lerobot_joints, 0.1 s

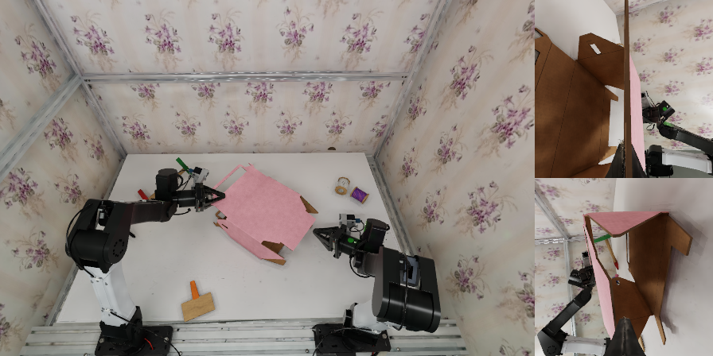R joints -17 84 18 27 -67 57, 288 -230 102, 56 79 -25, -18 -18 -97, 0. L joints -9 112 58 25 66 -50, 408 87 140, 22 -96 -20, -18 -24 95, 3. Camera -141 -57 885, 65 -1 -76, -1 -100 1
{"right_j1.pos": -17.0, "right_j2.pos": 83.7, "right_j3.pos": 17.7, "right_j4.pos": 27.2, "right_j5.pos": -66.8, "right_j6.pos": 56.7, "right_grip.pos": 0, "left_j1.pos": -8.8, "left_j2.pos": 112.1, "left_j3.pos": 58.0, "left_j4.pos": 25.4, "left_j5.pos": 66.1, "left_j6.pos": -50.4, "left_grip.pos": 3}

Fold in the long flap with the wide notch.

{"right_j1.pos": -17.1, "right_j2.pos": 84.1, "right_j3.pos": 17.5, "right_j4.pos": 28.3, "right_j5.pos": -65.5, "right_j6.pos": 56.3, "right_grip.pos": 0, "left_j1.pos": -8.3, "left_j2.pos": 113.4, "left_j3.pos": 56.2, "left_j4.pos": 22.7, "left_j5.pos": 65.2, "left_j6.pos": -49.2, "left_grip.pos": 0}
